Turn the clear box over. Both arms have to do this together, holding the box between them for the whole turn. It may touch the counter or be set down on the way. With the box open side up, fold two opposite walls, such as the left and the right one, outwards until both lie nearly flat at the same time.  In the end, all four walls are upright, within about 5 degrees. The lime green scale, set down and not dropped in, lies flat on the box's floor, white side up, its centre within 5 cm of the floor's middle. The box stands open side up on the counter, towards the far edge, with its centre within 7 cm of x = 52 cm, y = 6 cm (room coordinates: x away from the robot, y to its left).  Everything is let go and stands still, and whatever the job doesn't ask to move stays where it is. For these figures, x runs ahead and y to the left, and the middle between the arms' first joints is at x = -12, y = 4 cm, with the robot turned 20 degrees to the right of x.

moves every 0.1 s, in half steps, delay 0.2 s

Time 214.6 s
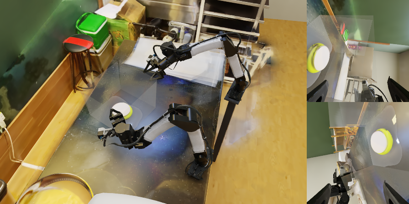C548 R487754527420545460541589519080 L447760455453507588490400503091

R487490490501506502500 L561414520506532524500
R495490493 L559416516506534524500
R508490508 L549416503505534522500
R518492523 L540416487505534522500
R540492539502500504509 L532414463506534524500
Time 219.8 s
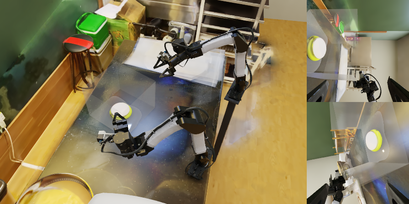C548 R503753535418545464541589518089 L453749440465501594501400501091

done
